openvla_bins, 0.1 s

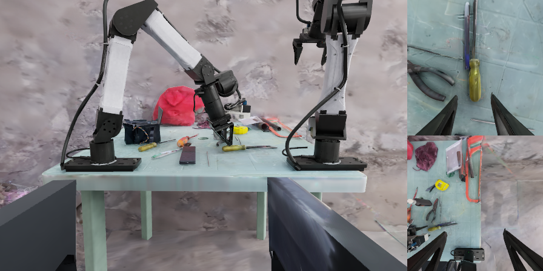R 386 -270 897, -1 77 63, 100 1 0, 92. L 78 15 841, 37 89 27, 20 21 -96, 54. Camera 236, 0 -98 -21

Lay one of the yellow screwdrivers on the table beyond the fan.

128 128 128 128 128 128 255 128 131 129 128 127 129 151
